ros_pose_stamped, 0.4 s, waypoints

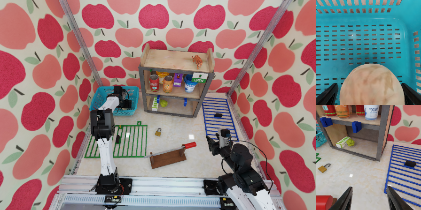R 218 -237 205, 90 27 -33, 28 -96 0, 54. L 549 339 41, 47 -2 -88, -2 -100 1, 92. Camera -94 55 867, 62 1 -78, 2 -100 0
right_pose: {position: {x: 0.2179, y: -0.2374, z: 0.2049}, orientation: {x: -0.808, y: -0.117, z: -0.572, w: 0.081}}
right_gripper: {position: 0.0545}
left_pose: {position: {x: 0.5488, y: 0.3385, z: 0.0413}, orientation: {x: 0.970, y: -0.010, z: 0.241, w: 0.007}}
left_gripper: {position: 0.0924}

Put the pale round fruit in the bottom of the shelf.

right_pose: {position: {x: 0.2178, y: -0.2374, z: 0.2047}, orientation: {x: -0.808, y: -0.117, z: -0.571, w: 0.081}}
right_gripper: {position: 0.0549}
left_pose: {position: {x: 0.5511, y: 0.3367, z: 0.0423}, orientation: {x: 0.969, y: -0.008, z: 0.245, w: 0.005}}
left_gripper: {position: 0.0898}
